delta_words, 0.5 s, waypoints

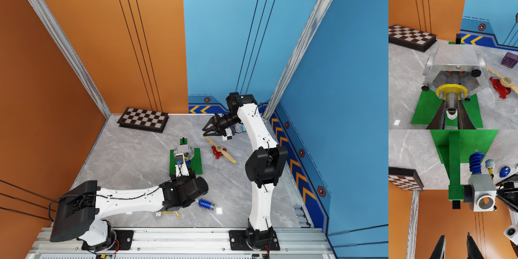R 47 555 451, -80 59 -6, 6 -2 -100, 27. L -54 637 328, -5 31 95, 99 -9 9, 15. Camera 796, -1 77 64, 100 1 0

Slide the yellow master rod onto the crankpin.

R left 1 tipaway 0 close 1 L right 5 down 5 near 3 tipnear 1 cw 2 tipright 1 close 15
